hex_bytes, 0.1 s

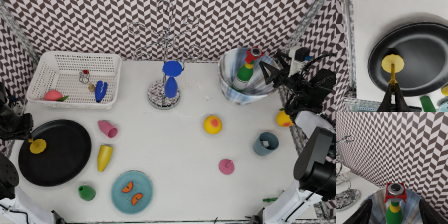R 377 593 548, -53 -2 85, 85 -2 53, 75. L -463 755 317, 3 100 -4, 95 -1 30, 7. Camera 851, 3 87 49, 100 -3 0

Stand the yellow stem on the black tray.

80080080080080080032F800800800800800800FFF
